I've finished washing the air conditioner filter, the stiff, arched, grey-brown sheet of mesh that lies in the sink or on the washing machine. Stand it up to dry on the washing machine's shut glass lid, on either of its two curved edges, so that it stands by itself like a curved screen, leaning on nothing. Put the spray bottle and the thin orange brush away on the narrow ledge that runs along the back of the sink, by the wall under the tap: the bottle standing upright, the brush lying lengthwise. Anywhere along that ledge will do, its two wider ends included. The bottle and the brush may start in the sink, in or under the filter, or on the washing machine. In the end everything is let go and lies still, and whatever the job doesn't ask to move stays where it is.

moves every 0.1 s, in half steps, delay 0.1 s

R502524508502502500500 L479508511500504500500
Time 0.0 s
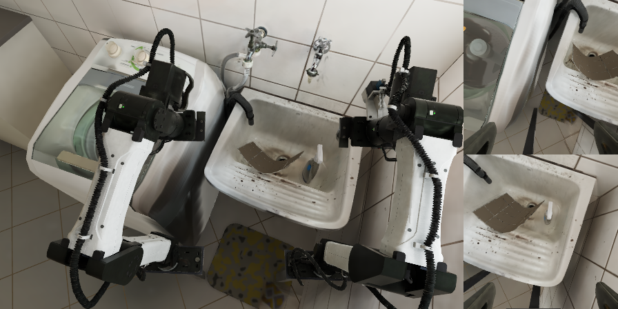C561 R574636339503589545600499496094 L465634342506587550600496496094

R505546516504502498500 L459516520500508500500
R507570524508504498500 L440526531500514500500
R508568532514504497500 L438524537504520498500
R510560541522506495500 L442522543508528496500
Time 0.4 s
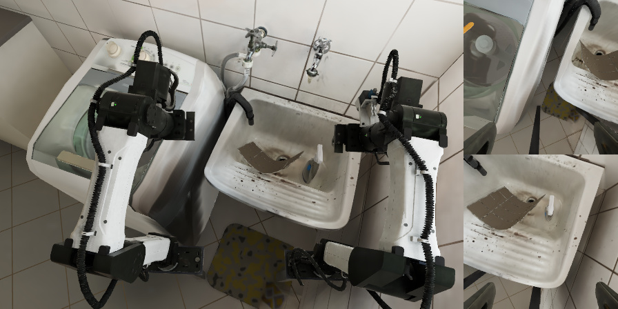C561 R575649340502591541600500496094 L454638345504588547600497498094

R510530537522506495500 L468512535508526496500
R512530541524506495490 L470514539508528496485
R512536543524506495490 L464518542508530496485
R512558541522508495495 L444526545508528496492
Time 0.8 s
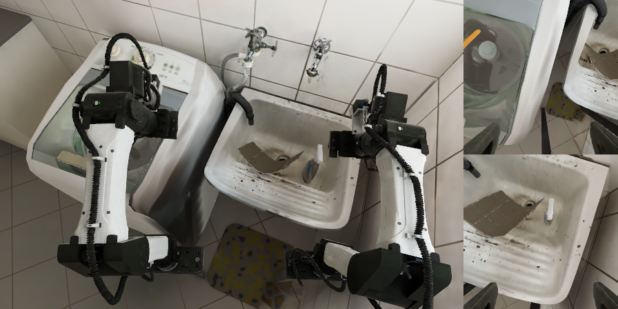C561 R576659343503589545600500494085 L446641349509588547599496489080

R510538535518506495500 L458522538506524496500
R512534539522508495490 L464520538508528496485
R514536545524508495490 L460520540510530496485
R512560543522508495495 L442524543510528496492
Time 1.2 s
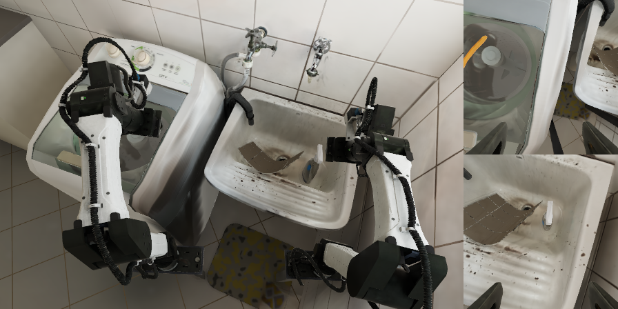C561 R577670347504587549600499492076 L436646354513588547598495482065

R510540537520506495500 L458518536508524496500
R512538543522506495490 L460518538510526496485
R514546549522506495490 L456512540512528495485
R512568547518508495494 L438512545514528495493
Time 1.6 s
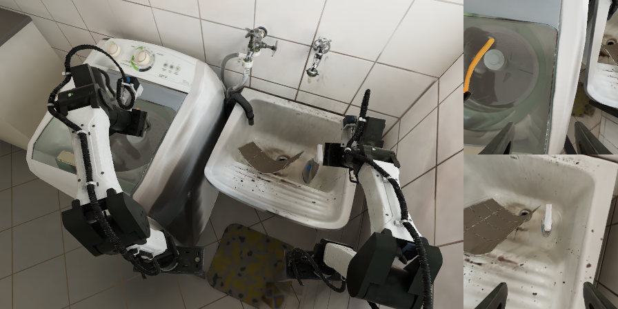C561 R578680350506584554600499491066 L427652358518588544596493475050

R510552539514508497500 L452502540514524497500
R510546543518508495490 L456500540516526497485
R512544549524506495490 L454500538518526497485
R510564547522506495495 L438506543518526495492
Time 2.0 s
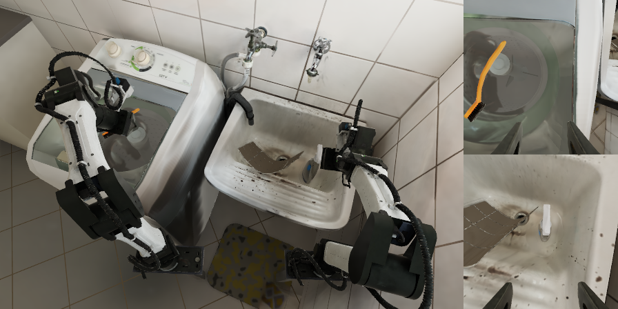C561 R579691353508582556599498488057 L418657363522587544594493466036

R508548538518506497500 L454508532514522495500
R510542545520506495500 L456508534514524495500
R510540551524506495500 L454508534516526493500
R510556547522506495500 L442508535516526493500
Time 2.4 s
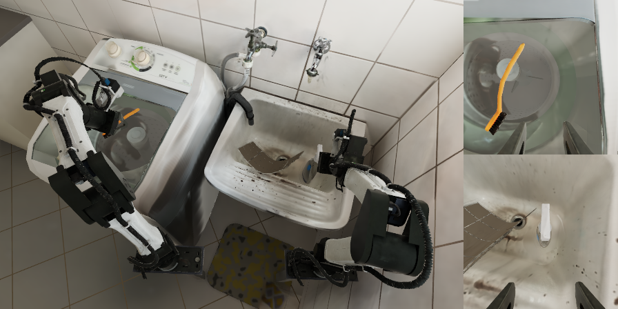C561 R580703356510580559599498486057 L408661368526585545591494458036

R506546536518506497500 L457512522510520490500
R506530538522506495500 L471512515509520488500
R506518542524506495500 L484506509509520488500
R504522536520506495500 L484502509509518488500
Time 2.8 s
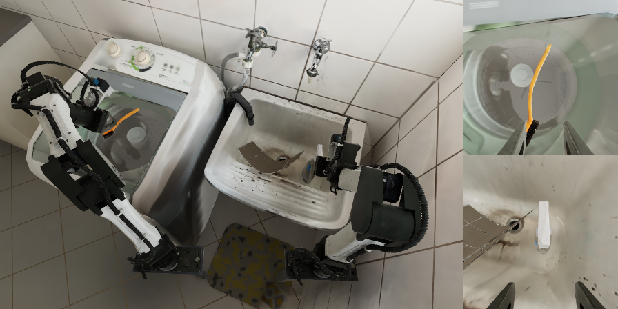C561 R581713359511578561599498485057 L398665372529583547587497452036

R505520528516504497500 L484506505507514486500
R503514524516504497500 L492504504505512486500
R503508522514504497500 L498502502505510486500
R501508518512504499500 L500500500505510486500
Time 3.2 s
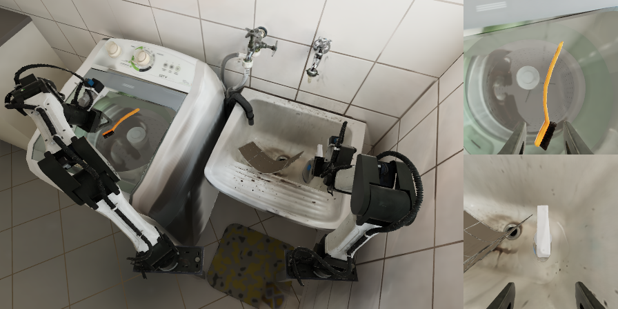C561 R581717361512576564599498484057 L394667374532582547585497447036

R501508516510504498500 L500500500505508486500
R501510514510504498500 L498500500503508486500
R499514512508504498500 L498502498503508486500
R500510508506504498500 L502500498503506486500
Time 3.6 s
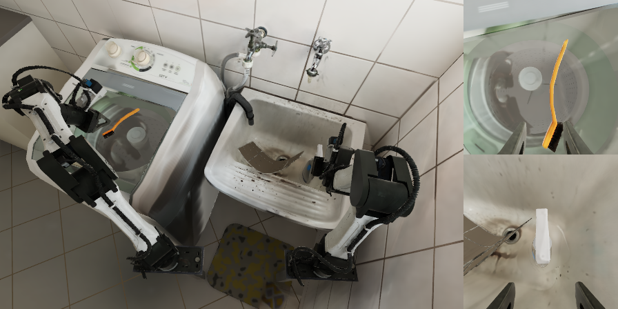C561 R582720362513574566599498483057 L391668375533582548583498445036

R500502508506504498500 L508498494501504486500
R498498506506502498500 L512494495501504486500
R498498504 L512494495501504486500
R496500502 L512496495501504486500
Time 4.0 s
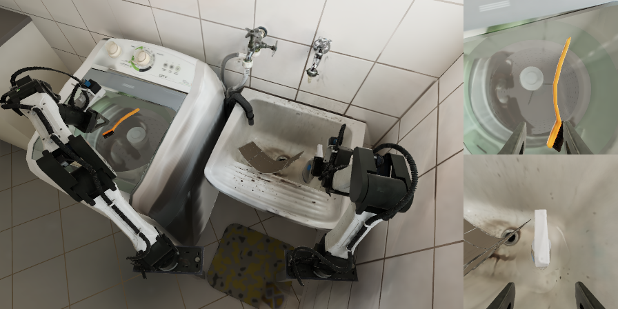C561 R582720363513573567598498483057 L391668375534581547583498444036

R496502502 L512498495501502486500
L510498494501502488500
L508496494500500492500
L504496498
